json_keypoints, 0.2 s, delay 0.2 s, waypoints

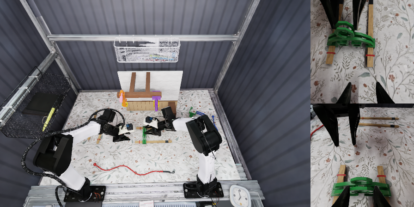R 331 -7 70, 1 88 -47, 100 -1 1, 34. L 292 104 71, 7 -65 -76, -100 -6 -5, 33. Camera -131 -53 891, 64 -2 -77, -2 -100 0
{"right": {"points": [329.8, -112.5, 127.0, 304.2, -6.6, 70.1, 357.8, -6.9, 70.5]}, "left": {"points": [282.7, 181.3, 161.9, 264.9, 102.2, 69.4, 318.2, 105.2, 72.1]}}

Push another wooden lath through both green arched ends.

{"right": {"points": [331.2, -112.7, 126.3, 323.0, -8.0, 67.4, 343.0, -8.3, 67.4]}, "left": {"points": [226.8, 250.5, 171.7, 243.1, 170.7, 79.6, 289.4, 198.6, 79.5]}}
